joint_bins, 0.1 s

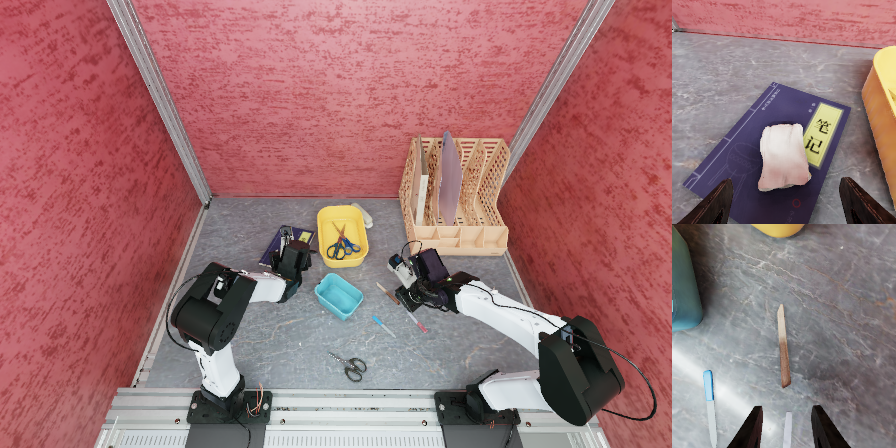R joints 28 79 45 -27 -2 -10, 281 -150 84, 40 25 -88, 61 -79 6, 33. L joints -25 103 44 23 -31 -21, 429 198 75, 85 16 -51, 19 -98 0, 76. Camera -125 58 885, 64 -1 -77, 0 -100 2

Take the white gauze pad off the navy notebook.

135 132 131 123 128 132 88 128 128 128 128 128 128 210
